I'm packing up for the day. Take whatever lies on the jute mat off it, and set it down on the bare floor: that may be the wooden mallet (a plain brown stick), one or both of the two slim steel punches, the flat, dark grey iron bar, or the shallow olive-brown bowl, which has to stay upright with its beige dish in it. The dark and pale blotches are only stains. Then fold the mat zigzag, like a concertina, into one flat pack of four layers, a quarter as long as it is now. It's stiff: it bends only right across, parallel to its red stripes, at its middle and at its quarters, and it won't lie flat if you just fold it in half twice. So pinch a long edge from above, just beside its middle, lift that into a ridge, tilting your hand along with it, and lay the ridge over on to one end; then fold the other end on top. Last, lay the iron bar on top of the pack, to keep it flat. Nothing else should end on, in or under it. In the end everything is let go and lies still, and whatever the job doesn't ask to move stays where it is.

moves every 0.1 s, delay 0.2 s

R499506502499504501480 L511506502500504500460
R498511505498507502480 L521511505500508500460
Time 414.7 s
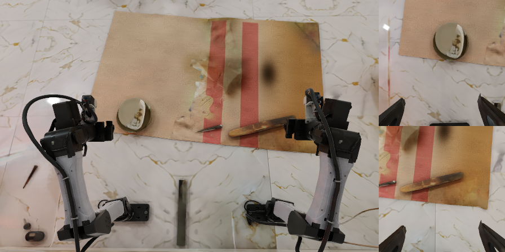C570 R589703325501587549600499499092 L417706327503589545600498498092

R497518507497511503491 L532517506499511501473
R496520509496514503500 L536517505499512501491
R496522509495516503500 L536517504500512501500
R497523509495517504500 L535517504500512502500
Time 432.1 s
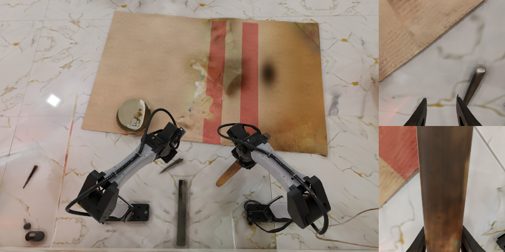C570 R550764306509600502570495429038 L470765320502598518574511433035

R479493466502490502490 L502470544513489500500
R485493476503494502490 L503470539513491499500
R486494475502495502490 L503470540514491499500
R484494471502493502490 L502470541513490499500
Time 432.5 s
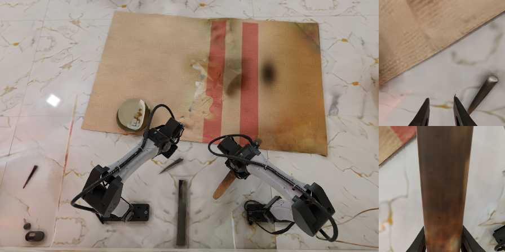C570 R543764296508600504578496438038 L468765325495598519578516439029

R480494466502491502490 L501470543513489500500
R487494476502495502490 L502471539513491499500
R487494476502495502490 L502471539514491499500
R485495471501494502490 L501470540513490500500
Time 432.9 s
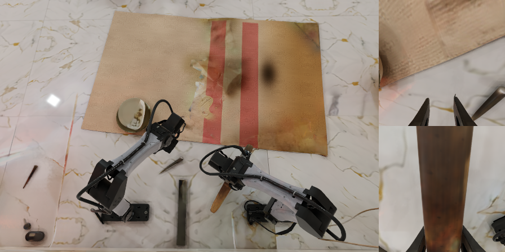C570 R536764286508600506585496447038 L467764330488597520582521446029

R481495465501491502490 L500470543513489501500
R487495476501495502490 L501471539514491499500
R488502478501496502490 L499471542514490500500
R485509476501495502490 L497470546514487502500
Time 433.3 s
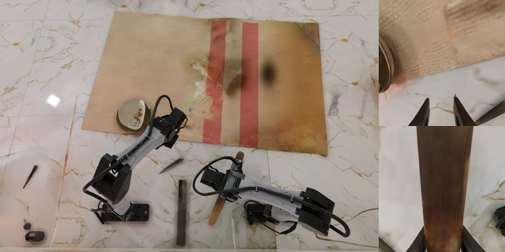C570 R530764276507600507591497458038 L465764335481596521584527453029

R489509480500496501490 L499472544514489501500
R496515490 L497472544515488502500
R500520498 L496470546514486503500
R502516499 L498471543515489501500
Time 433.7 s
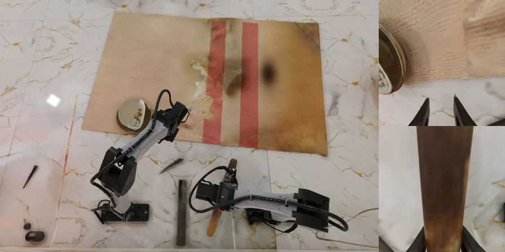C570 R527768270505600507593498463038 L463763341472594520586533462029

R503510499 L497473542515489501500
R500506500 L496472540514489502500
R499506500 L497472542515489502500
R501504500 L498474536514491500500
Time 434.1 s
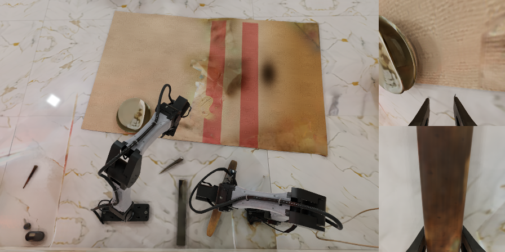C570 R527773270506600507593498462038 L461762347464591518587540471029

R500503500 L498473533514493500500
R499503500 L499473533514493499500
R500503500 L498473533513493499500
R501503500 L498474532513493500500
